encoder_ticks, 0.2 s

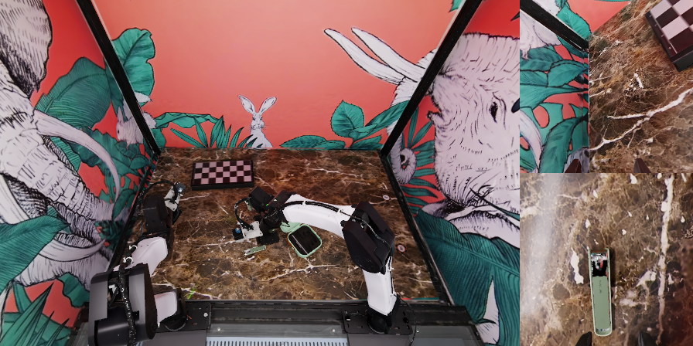R joints 53 117 87 -48 -13 -55, 236 58 62, -6 30 -95, 95 30 3, 28. L joints 9 70 24 21 -5 43, 352 397 139, 85 28 -44, -7 -77 -64, 33. Camera -121 55 880, 63 0 -78, 1 -100 1
2646,3376,3035,1499,1902,1418,28,2154,2843,2325,2285,1988,2537,33

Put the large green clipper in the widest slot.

2649,3396,3045,1481,1889,1405,30,2154,2843,2325,2285,1988,2537,34
